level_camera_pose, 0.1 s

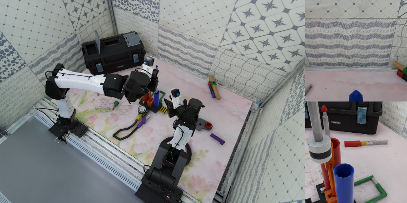R 79 763 510, -49 25 83, 86 -1 51, 26. L 12 600 550, 52 20 83, 85 2 -53, 7. Camera 964, 0 84 55, 100 0 0
R520691378451525583586499551026 L503650387552520583585502447007

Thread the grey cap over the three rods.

R520693377439527575578503562027 L503652391549518585587501450000
